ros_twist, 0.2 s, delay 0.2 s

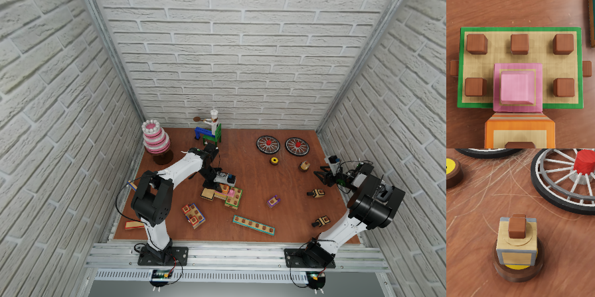R 387 -440 77, 71 49 -50, 57 -82 0, 50. L 273 69 95, -15 -49 -86, -95 32 -2, 31. Camera -115 67 889, 62 0 -79, 1 -100 1

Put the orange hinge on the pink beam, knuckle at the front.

right_twist: {linear: {x: 0.000, y: 0.000, z: 0.000}, angular: {x: 0.00, y: 0.00, z: 0.00}}
right_gripper: {position: 0.050}
left_twist: {linear: {x: -0.002, y: -0.002, z: -0.001}, angular: {x: 0.00, y: 0.00, z: 0.00}}
left_gripper: {position: 0.000}
